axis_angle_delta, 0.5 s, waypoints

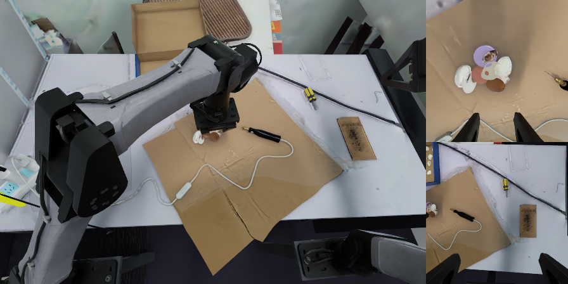R 276 -351 316, 47 2 -88, 1 -100 -2, 92. L 329 -35 73, 2 -4 -100, 13 -99 4, 41. Camera 61 7 564, 42 -6 -90, -7 -100 3

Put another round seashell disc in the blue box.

right position: 0.0 0.0 0.0
left position: -0.2 -0.1 -2.5; rotation: 0.84 0.54 -0.03 2.3; gripper: 4.1
